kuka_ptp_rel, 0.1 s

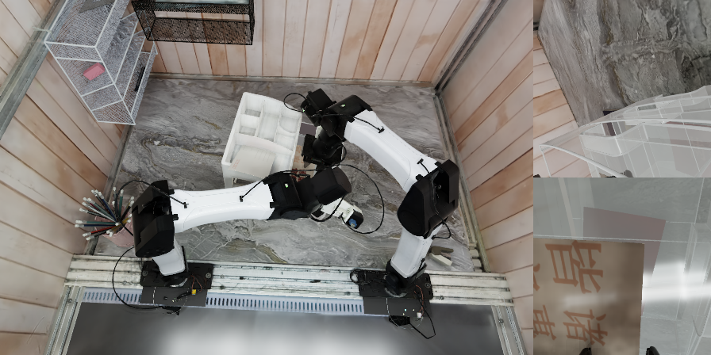R joints 37 106 99 -76 -8 47, 286 -63 157, 1 20 -98, -17 -97 -19, 31. L joints -72 95 79 -32 -23 67, 203 -104 193, 56 -47 -68, -52 44 -73, 0. Camera -166 42 934, 47 2 -88, 4 -100 0

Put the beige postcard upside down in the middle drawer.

R: PTP_REL {A1 0.01, A2 0.31, A3 0.44, A4 -0.17, A5 -0.14, A6 0.02}
R: GRIP(31.7)
